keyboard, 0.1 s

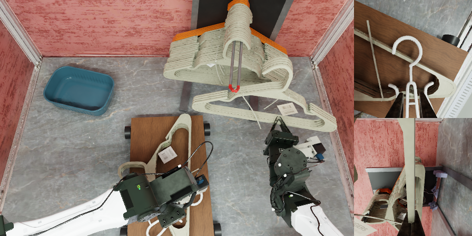R 296 705 344, 17 13 98, 0 99 -13, 4. L 1 767 126, 29 95 11, 44 -4 -90, 23. Camera 913, 1 89 45, 100 -1 0

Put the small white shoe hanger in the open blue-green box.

R> x4 L> x1
